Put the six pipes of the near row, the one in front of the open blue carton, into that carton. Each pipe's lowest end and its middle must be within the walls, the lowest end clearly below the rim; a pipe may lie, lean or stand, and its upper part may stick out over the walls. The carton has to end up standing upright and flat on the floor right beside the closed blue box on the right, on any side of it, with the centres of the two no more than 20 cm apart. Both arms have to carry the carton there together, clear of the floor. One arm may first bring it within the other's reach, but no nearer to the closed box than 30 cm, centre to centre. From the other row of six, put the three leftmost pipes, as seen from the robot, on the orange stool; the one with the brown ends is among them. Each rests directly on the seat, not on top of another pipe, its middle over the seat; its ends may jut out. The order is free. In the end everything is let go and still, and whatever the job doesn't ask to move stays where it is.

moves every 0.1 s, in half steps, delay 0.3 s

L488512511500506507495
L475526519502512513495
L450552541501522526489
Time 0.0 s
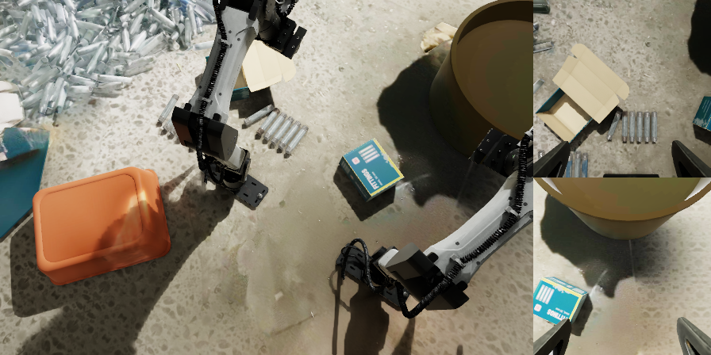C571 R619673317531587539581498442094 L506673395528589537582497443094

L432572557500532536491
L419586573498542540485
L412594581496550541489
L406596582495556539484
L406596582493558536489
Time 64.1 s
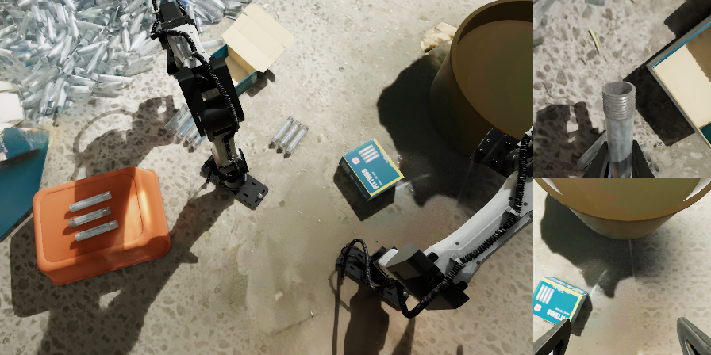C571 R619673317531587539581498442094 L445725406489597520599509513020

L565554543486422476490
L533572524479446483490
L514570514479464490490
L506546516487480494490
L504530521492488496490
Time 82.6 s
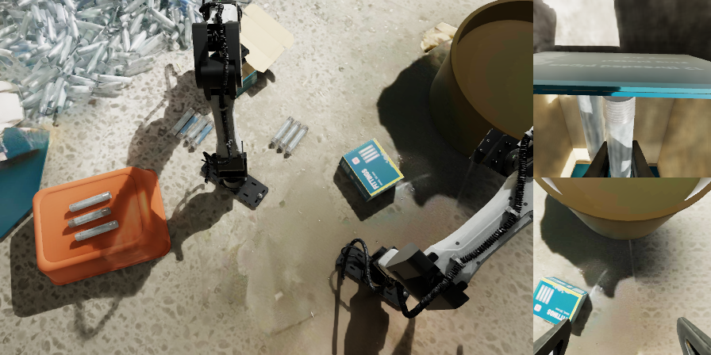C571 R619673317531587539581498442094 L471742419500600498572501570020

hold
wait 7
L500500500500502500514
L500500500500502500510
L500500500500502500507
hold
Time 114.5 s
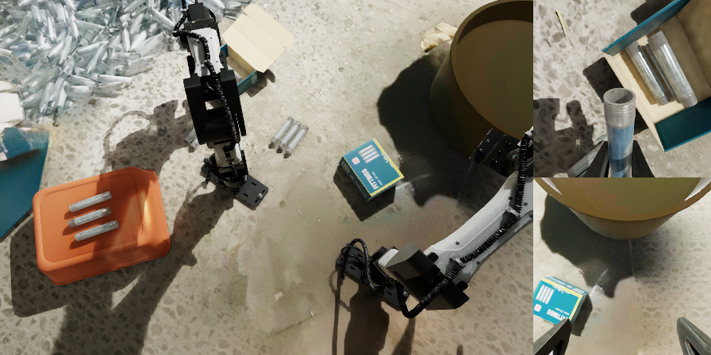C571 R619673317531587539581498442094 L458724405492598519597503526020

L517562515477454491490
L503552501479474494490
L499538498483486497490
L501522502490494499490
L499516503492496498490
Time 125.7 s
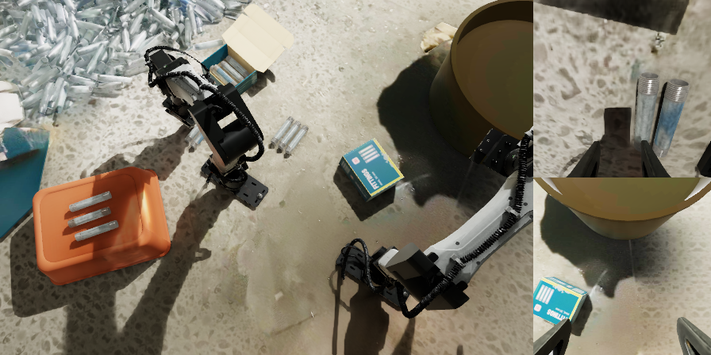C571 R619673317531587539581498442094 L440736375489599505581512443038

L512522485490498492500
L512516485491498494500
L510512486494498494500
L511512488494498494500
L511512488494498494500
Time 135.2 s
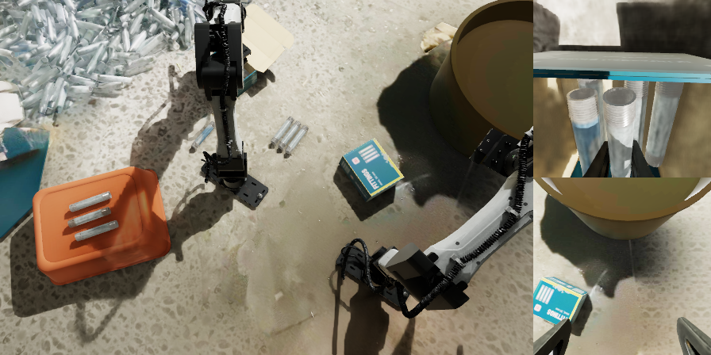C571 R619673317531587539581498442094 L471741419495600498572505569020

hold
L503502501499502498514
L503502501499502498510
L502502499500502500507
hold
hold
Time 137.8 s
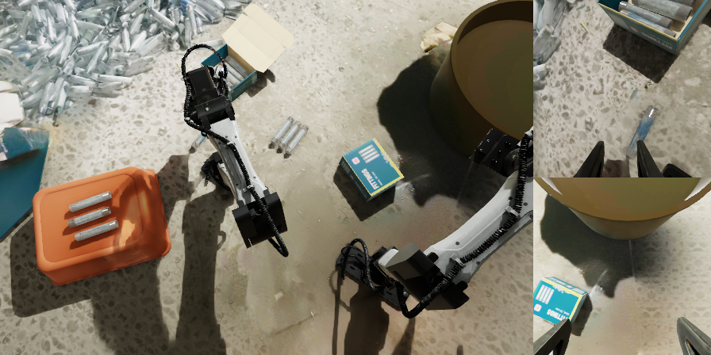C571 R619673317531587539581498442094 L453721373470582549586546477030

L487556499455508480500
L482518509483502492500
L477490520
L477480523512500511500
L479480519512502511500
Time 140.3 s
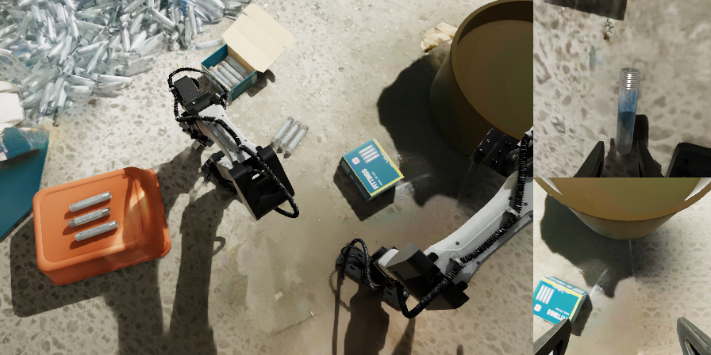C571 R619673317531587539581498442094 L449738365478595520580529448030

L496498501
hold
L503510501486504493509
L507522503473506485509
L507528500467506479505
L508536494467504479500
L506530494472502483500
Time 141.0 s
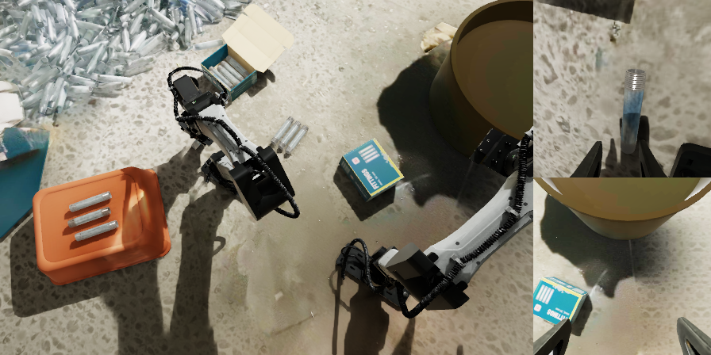C571 R619673317531587539581498442094 L449737366478596520580529448036

L504524495476502485500
L504524495477502487500
L506524494479502487500
L508520490481502489500
L508516490484502491500
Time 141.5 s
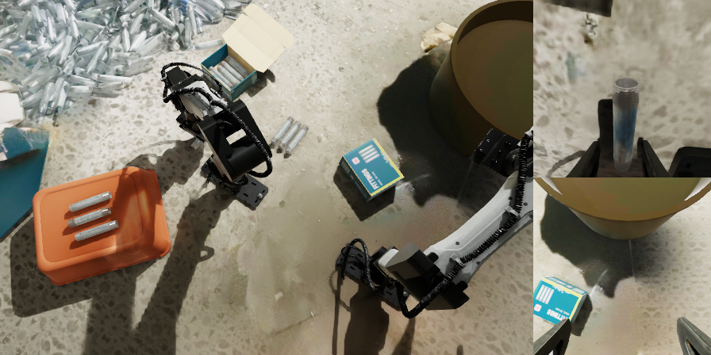C571 R619673317531587539581498442094 L449743366492600500582507443039

L508510490488502493470
L508506490492502496470
L508504490492502496484
L509504489492502496489
L509504489492502496489
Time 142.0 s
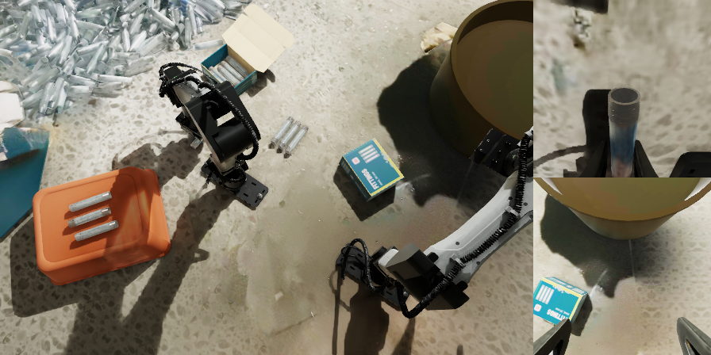C571 R619673317531587539581498442094 L449746367497600493582499443022

L509504489493502497489
L508480490515502512490
L507454493537504526490
L508414494549504534490
L512392492549504534490
L531404513532484508490
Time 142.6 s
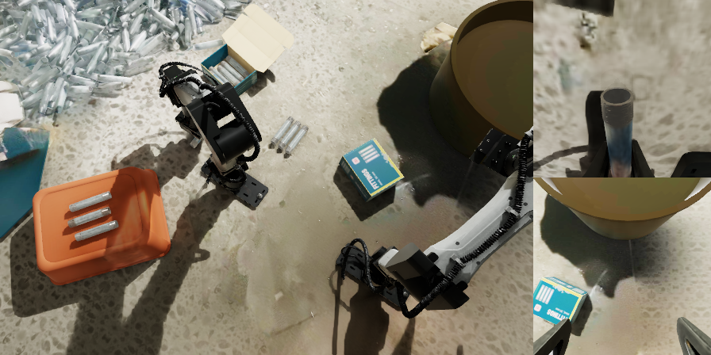C571 R619673317531587539581498442094 L448744367493600499582505443020

L544418540521464481490
L549452573518440462490
L551486586519420453490
L552508593512404449490
L548504605508394451490
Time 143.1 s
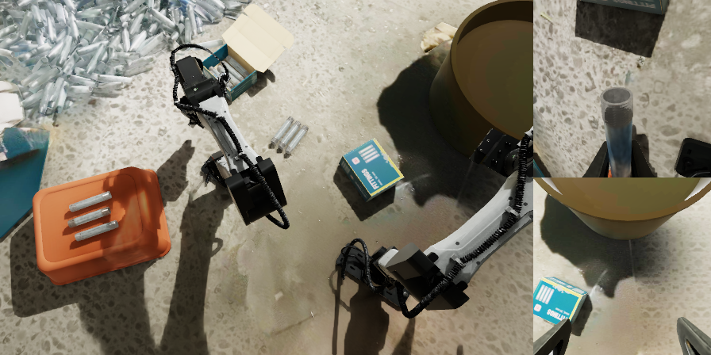C571 R619673317531587539581498442094 L452720377478592532583535456020

L541494619507388457490
L542494621505384461490
L543494615506386465490
L545498614505386468490
L544522598498394472490
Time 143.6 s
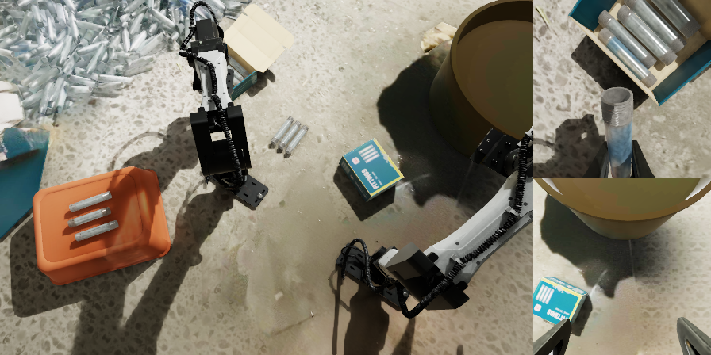C571 R619673317531587539581498442094 L462723394490597522600510501020

L542542588491402475490
L528568549480430484490
L515582519473456492490
L508576494473476496490
L506562491477486498490
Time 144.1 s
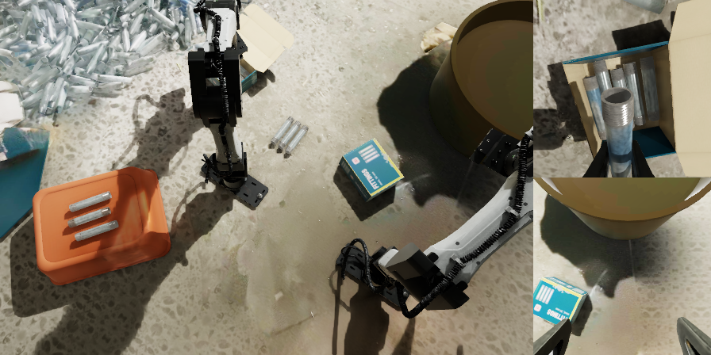C571 R619673317531587539581498442094 L470725417494598516582496557020

L506548494483492499490
L507540496486494500490
L505528497488496501490
L507520496491496501490
L506512494493498500490
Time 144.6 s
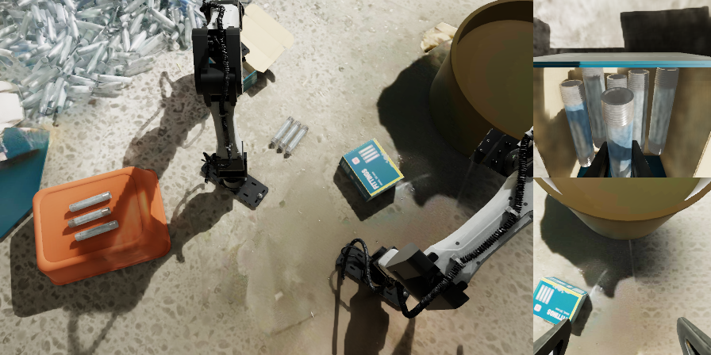C571 R619673317531587539581498442094 L470738418495600502573502568020

L507510493493498500490
L506510491493498500490
L506512491493498500490
L507512488493498500490
L507512488493498500490
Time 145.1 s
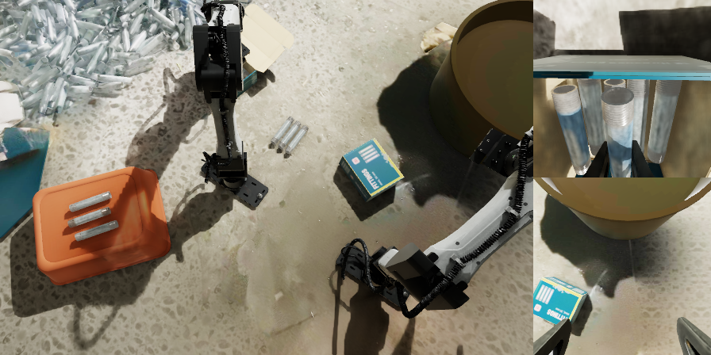C571 R619673317531587539581498442094 L470739419495600501573503568020

L505512489493498500490
L507512488493498500490
L507512488493498500490
L505512489493498500490
L505512489493498500490
L507512488493498500490
L507512488493498500490
L505512489493498500490
L507512488493498500490
L507512488493498500490
L505512489493498500490
L507512488493498500490
L507512488493498500490
L507512488493498500490
L507512488493498500490
L507512488493498500490
L505512489493498500490
L502512489493498500490
L501508490493498500490
L501508490493500500490
L501508490493500500514
L501508490493500500510
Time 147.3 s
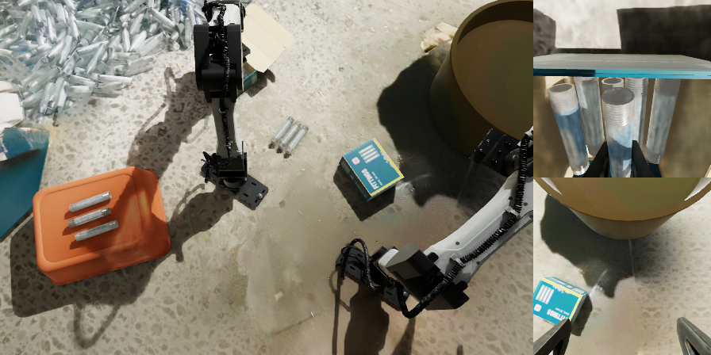C571 R619673317531587539581498442094 L471740419495600501572503569020

L501508490493500500507
L502506492
L502504492
L502504492
L502482492503500501500
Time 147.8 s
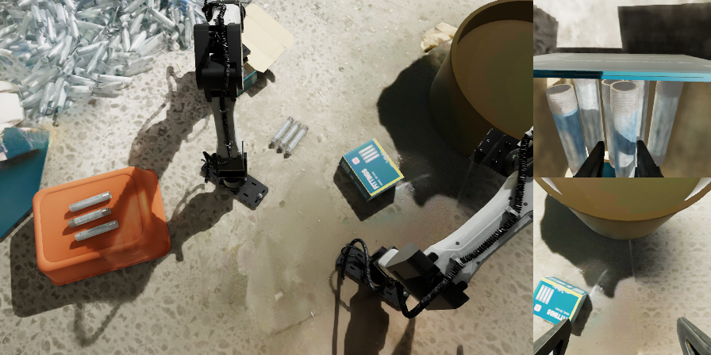C571 R619673317531587539581498442094 L471740419495600500572504569030

L502460492510500501500
L501416494522500497500
L501376494532500493500
L491374497528522496500
L478396500522546500500
L466442506507570507500
L460474505498584511500
L461486507496596515500
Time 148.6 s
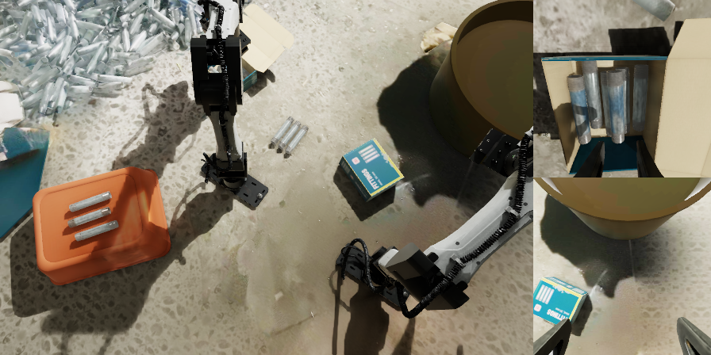C571 R619673317531587539581498442094 L472725421497599515575492566030

L462496511494602516500
L462504511491604516500
L463504513491604516500
L461502514494606516500
L463500513496606515500
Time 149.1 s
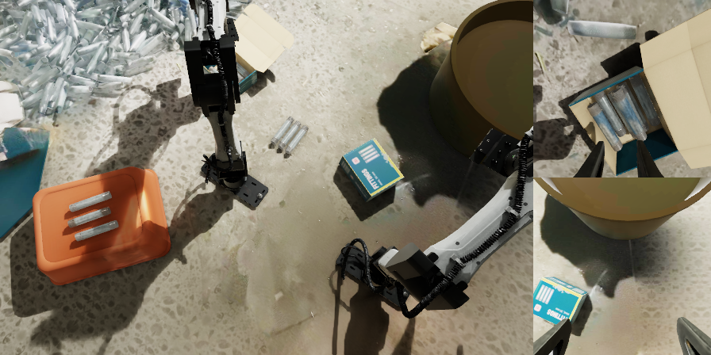C571 R619673317531587539581498442094 L463719425498598517598499518030

L463500513497606514505
L464500514496604512505
L469516511492592510500
L476530507490582507500
L486542497487558502500
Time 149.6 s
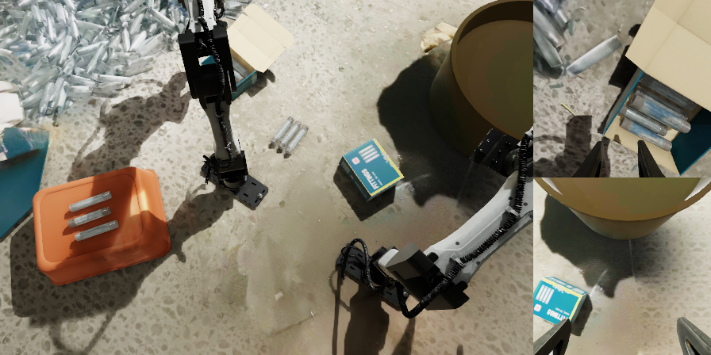C571 R619673317531587539581498442094 L457719428498599516593507465033

L493542493486536497500
L496526493491520497500
L497510495495512496500
L497500495498508497500
L497498495498506497500
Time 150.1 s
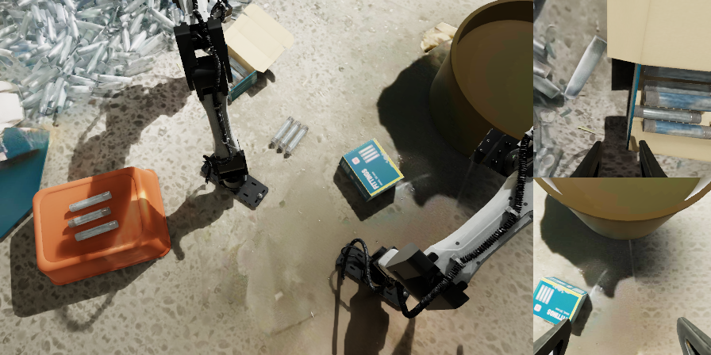C571 R619673317531587539581498442094 L453726430500599510574507433034

L497502492497504495500
L499502491497504495500
L499502491497504495500
L498504489497504495500
L498502489497502495500
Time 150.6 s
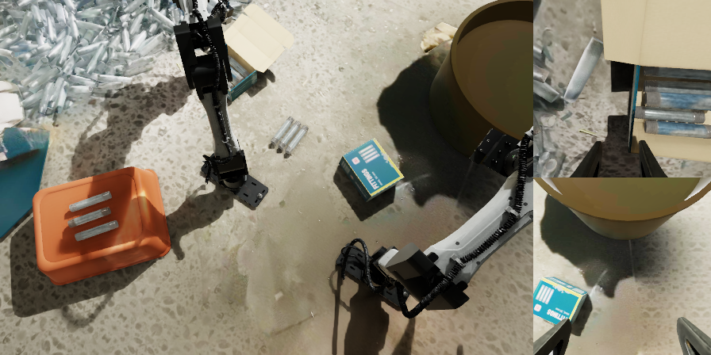C571 R619673317531587539581498442094 L453726431500599510571507430034

L498504489497502495500
L498504489497502495500
L498504489497502495500
L498504489497502495500
L498504489497502495500
L499502491
L502504492
L504502495
L502502496
L502502496
L501502497
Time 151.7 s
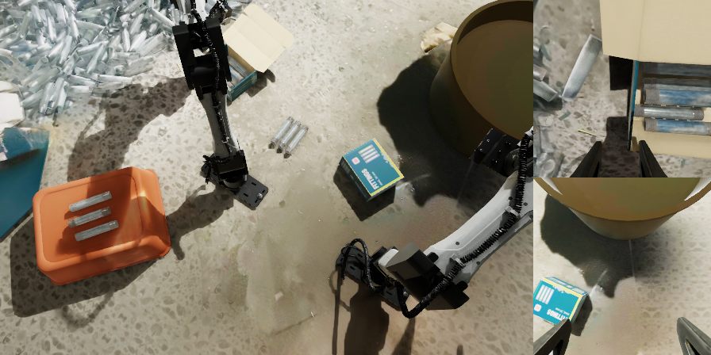C571 R619673317531587539581498442094 L452726430502600510571506430034

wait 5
L513502513497496499500
L526502528497492499500
L548502554499486498500
L568500570498478497500
L575498573498476497500
L571498566495472496500
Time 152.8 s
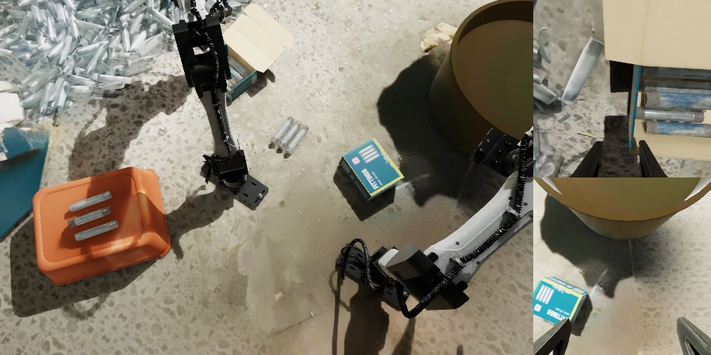C571 R619673317531587539581498442094 L453727432502600508572504431034

L551500543495474496500
L537500526494476499500
L521500506494482499500
L513498501497488499500
L509498499498492501500
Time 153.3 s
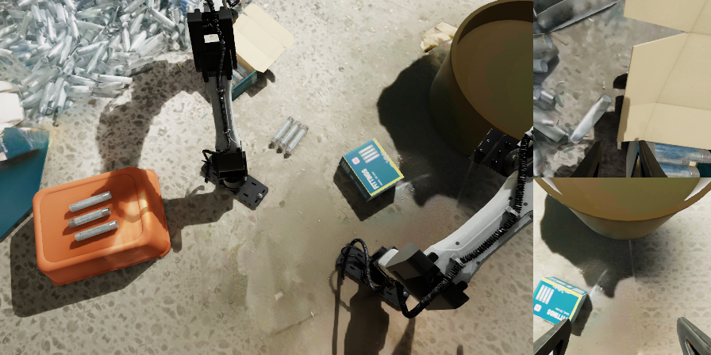C571 R619673317531587539581498442094 L465727447504600509578503438034

L508498502
L508498502
L508498502
L508498504
L508498504
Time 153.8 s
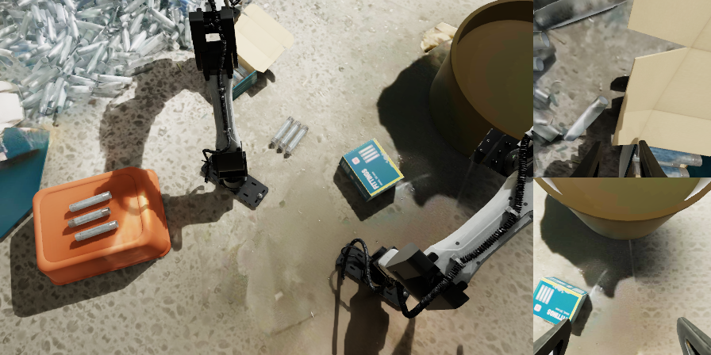C571 R619673317531587539581498442094 L467727447504600507581501442034

L508498504
L508498504
L508498504
L507498503
L504500502
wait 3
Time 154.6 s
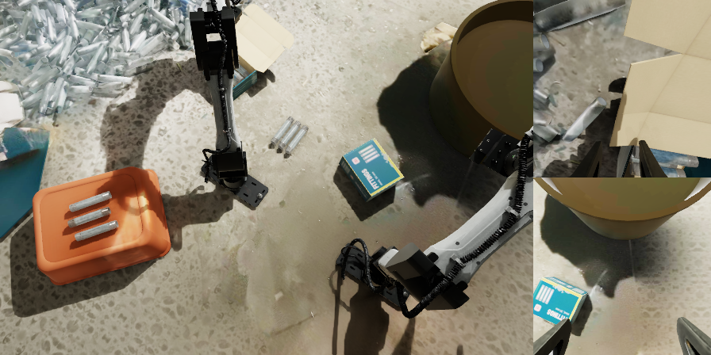C571 R619673317531587539581498442094 L468727447504600507582501442034

L502500484500492500500
L504500466502486499500
L510500436503474498500
L515480422512466499500
L517460424519462499500
L515466418514460500500
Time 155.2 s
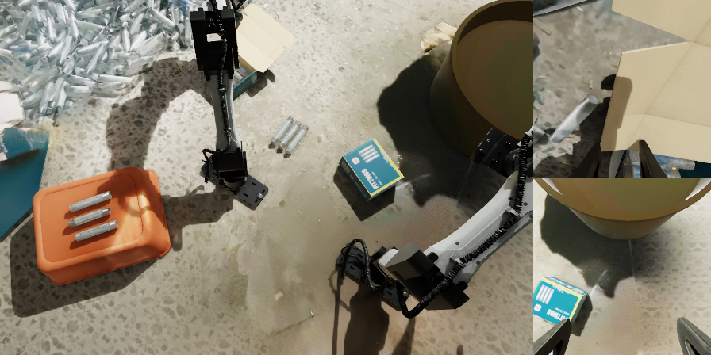C571 R619673317531587539581498442094 L468731443505600502584497446034

L509476453516468502500
L504480478518474502500
L499482498517484503500
L497484502514490503500
L496482508514496503500
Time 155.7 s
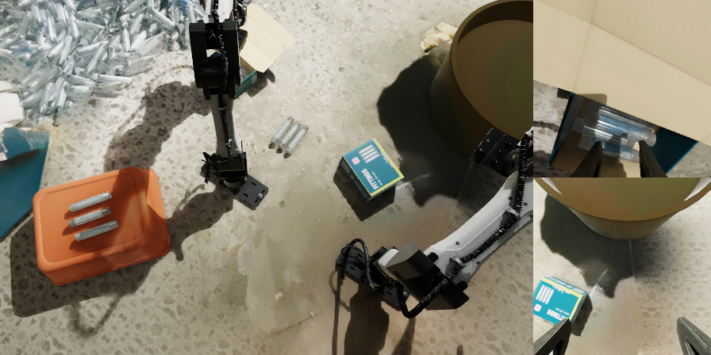C571 R619673317531587539581498442094 L472729426505600504593497465034

L496482505512498504500
L495482503512498504500
L495482503512500504500
L497482502512500504500
L497480502512500504500
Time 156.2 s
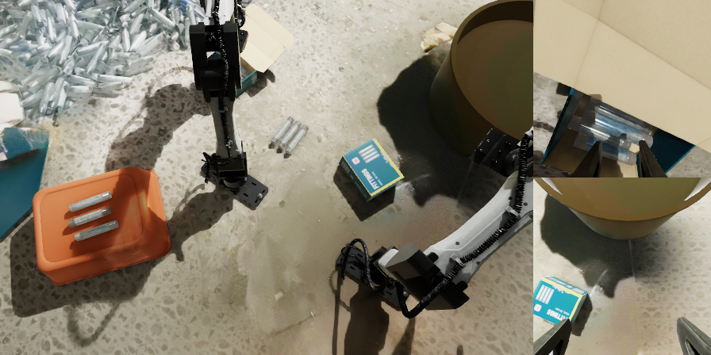C571 R619673317531587539581498442094 L472729426505600506595497469034

L497480502511500502500
L495480503512500504500
L495480503512500504500
L495480503512500504500
L495480503512500504500
L497480502511500502500
L495480503509500503500
L498488504507500503500
L497496502
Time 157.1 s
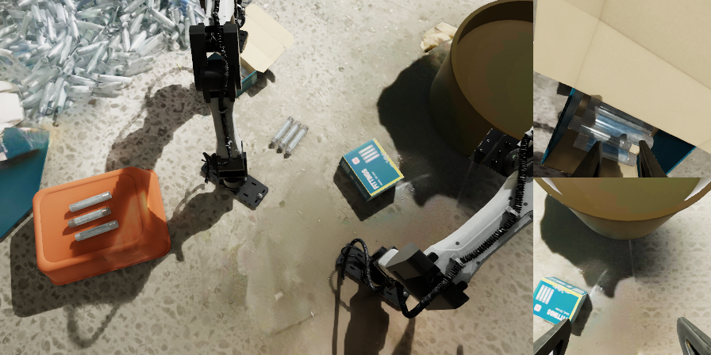C571 R619673317531587539581498442094 L472728425504600508595498470034

L499498503
L498498501
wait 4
L498496501
L499496503
L499496503
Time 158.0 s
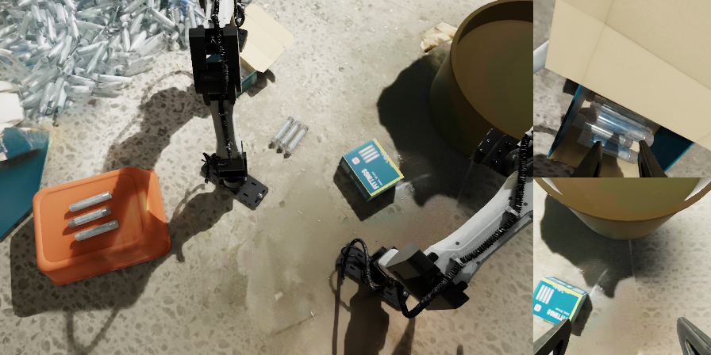C571 R619673317531587539581498442094 L472727426503599510595500470034

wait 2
L485498503500512500500
L467498505499522503500
L441498508499540506500
L420498513497554507500
L413498517497562507500
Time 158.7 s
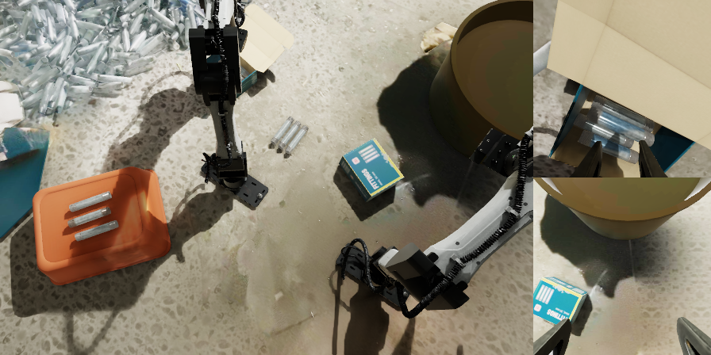C571 R619673317531587539581498442094 L472727426503599511595501468034

L418510511493568507500
L441520501487558506500
L461522495488548503500
L479520494488534501500
L491518494489522498500
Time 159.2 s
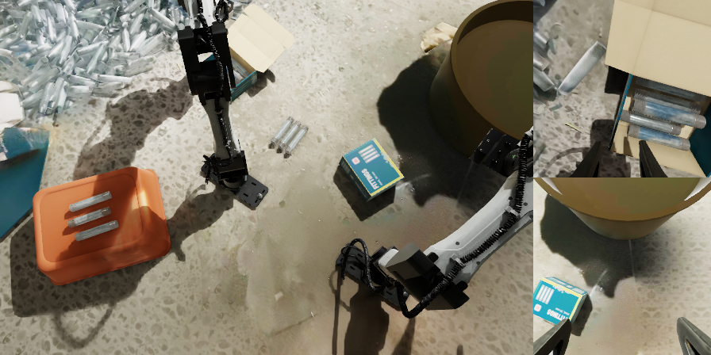C571 R619673317531587539581498442094 L455724429500599514581508441034

L494518494489512498500
L495518496489508498500
L494518494489506498500
L494518494491504497500
L496520493489504495500
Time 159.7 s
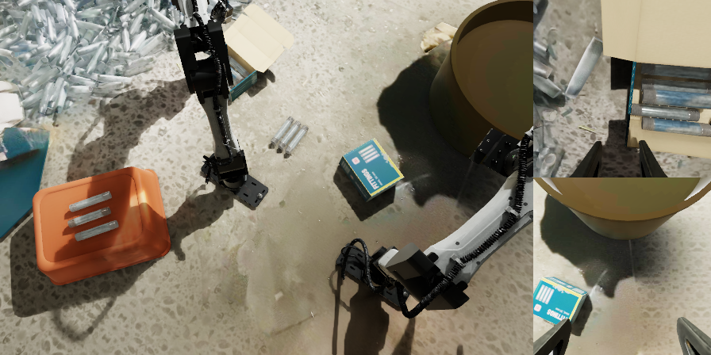C571 R619673317531587539581498442094 L453724429500599514572509432034

L496520493489502495500
L496520493489502495500
L496518493489502495500
L494518494489502495500
L496520493489502495500
L495520496489502495500
L495518496491502497500
L495518496491502497500
L495518496489502495500
L495518496489502495500
L495518496491502497500
L496520493489502495500
L496520493489502495500
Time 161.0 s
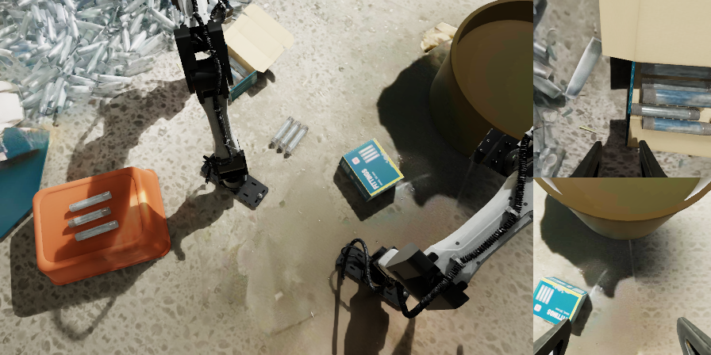C571 R619673317531587539581498442094 L453724429500599513572509431034

L496520493489502495500
L496520493489502495500
L496520493489502495500
L497516495491502497500
L501508497495502496500
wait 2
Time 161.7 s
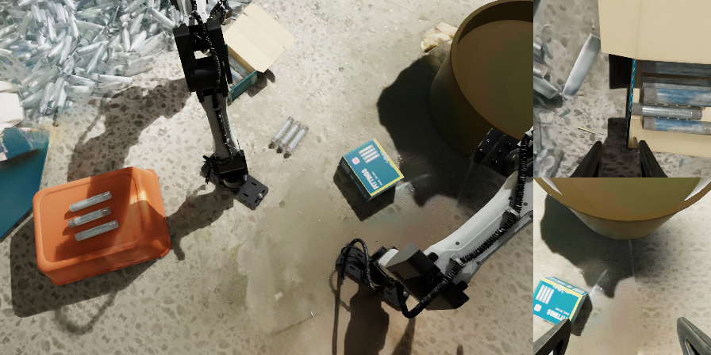C571 R619673317531587539581498442094 L452726429501599510572507431034

hold
R483506511 L511518505495502496495
R467512522503498501500 L517540508489504495495
R435524543504498499492 L520554508485506496489
R415528557509500496492 L521558506485506496491
R401530571513504494490 L522542507488506496490
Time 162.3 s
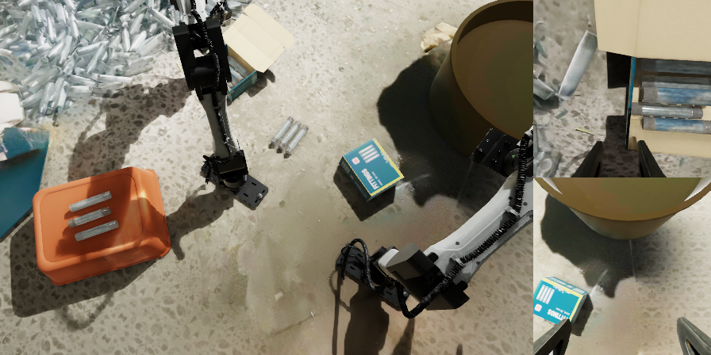C571 R618674318529587540582498443094 L452727429501600508572505430032

R402530577514510493494 L520530508493504497495
R404532583517514493490 L516514506496504498492
R406534587520516494493 L517508501499502498494
R409534587520518494490 L516504502499502498485
R408534593521520496493 L512504504500502500488
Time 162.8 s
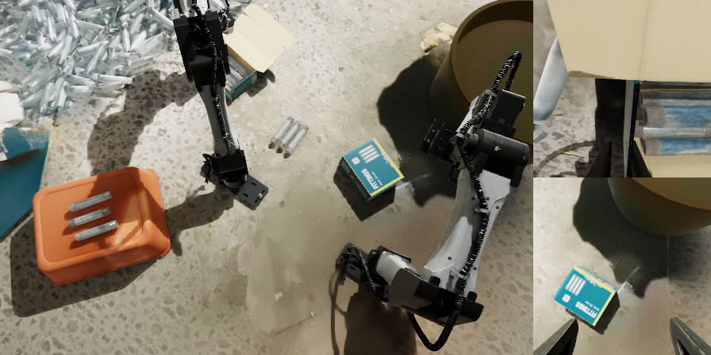C571 R594683331523587543588500453080 L454737430504600499571497429016

R407538598521520496490 L518494495500496500500
R404544601518518495493 L530484484499490496500
R401542600521516496490 L549484465499482496500
R398540599521514496493 L565486447499476496498
R395532602522512497490 L581486431499474496498
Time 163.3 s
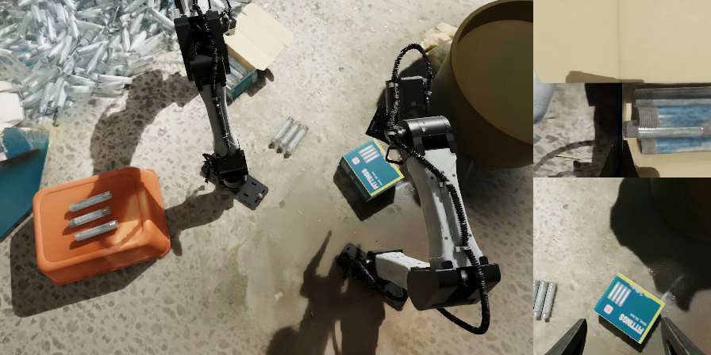C571 R569692347523584549590501456065 L455737429504600497570495428003

R393524606525512498493 L594486418494472492498
R388518609527510501490 L597486411493470490498
R386520607527508501493 L593484412495468489498
R389530603524508501492 L590484416497468488498
R390538602522508497495 L587484418497468488498
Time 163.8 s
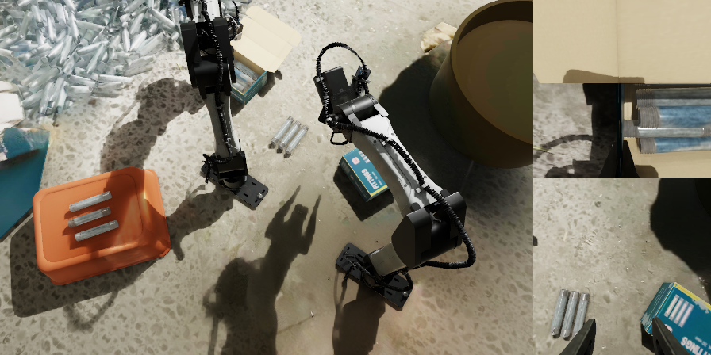C571 R545704364524582552590501457049 L462737422501600500578499437003

R396552601518508498495 L574482434499474488498
R401562597516508499500 L561482447499478488498
R421564584513508498500 L543482467502484489498
R437560571512508497500 L530482477502488489498
R458542552509506496500 L527482482502492489498
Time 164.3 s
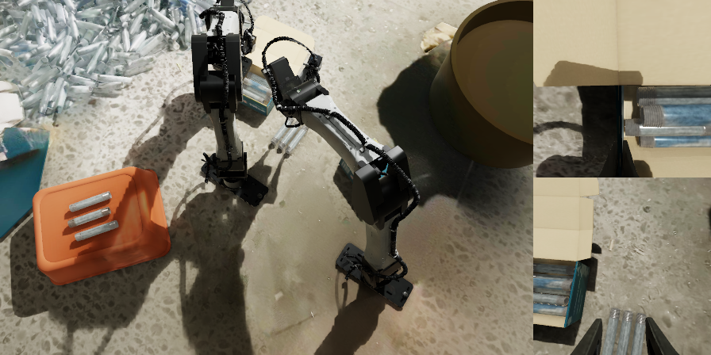C571 R521715383523578559591505458038 L474737409501600498586498450003

R471526539509506496500 L525482483502496489498
R487510523509506496500 L525482483502496489498
R494502513508506494500 L525482483502496489498
R498502508507506496500 L525482483502496489498
R498504508506506494500 L525482483502496489498
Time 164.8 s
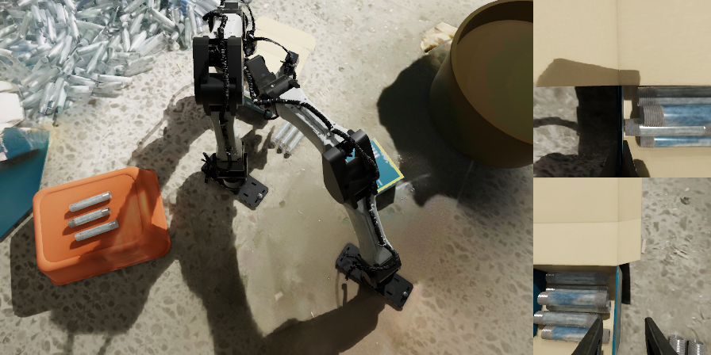C571 R510726394522577560590507457038 L476737408501600498589498454003

R497504507506504494500 L525482483502496489498
R497506507506504494500 L523482487503498491498
R499508506504504495500 L516482494503498493498
R499508506504504495500 L508488502
R499508506504504495500 L502494503
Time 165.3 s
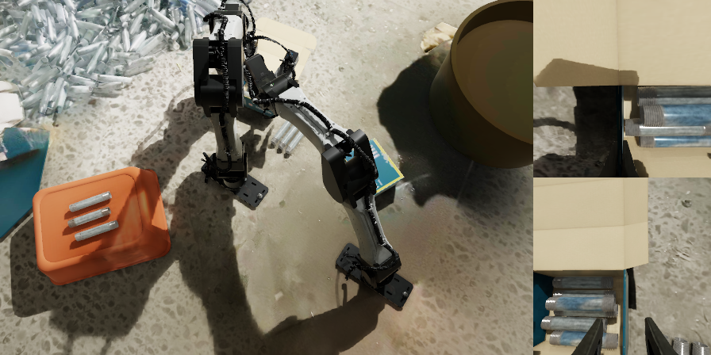C571 R509725395523576561590508457038 L478736406503600497589496455003

R499508506504504495500 L501494504
R499508506504504495500 L502494506
R498508504504504495500 L502494506
R498504504502504496500 L502494506
L502494506
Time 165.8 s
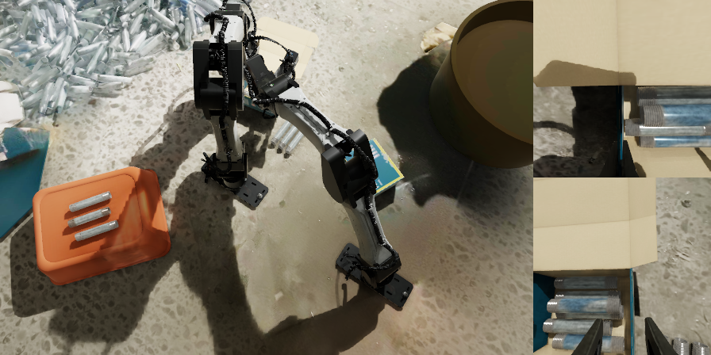C571 R509726395523575561590507456038 L479735405505600497590494456003

R501496502 L502494506
R505500497 L502494506
R505502497 L502496506
R505502497 L502496506
R505502497 L499496506
